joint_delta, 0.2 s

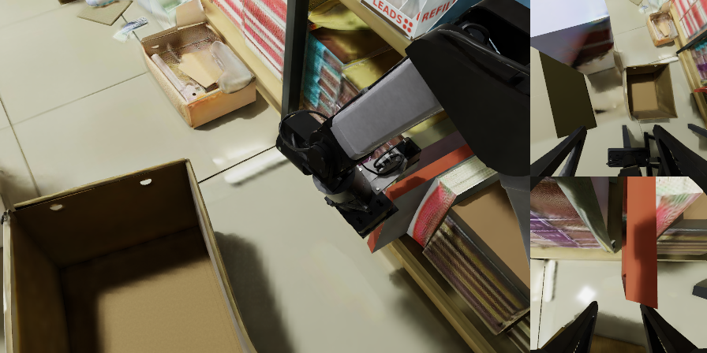R joints 22 128 66 -29 30 96, 343 -258 -231, 15 -47 -87, -96 -29 -1, 60. L joints 11 75 99 -84 7 11, 274 354 171, 50 -1 -87, -2 -100 0, 92. Camera -6 14 439, 55 -16 -82, -28 -96 0

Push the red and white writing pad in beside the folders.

R534539514484504562501 L500500500500500500501
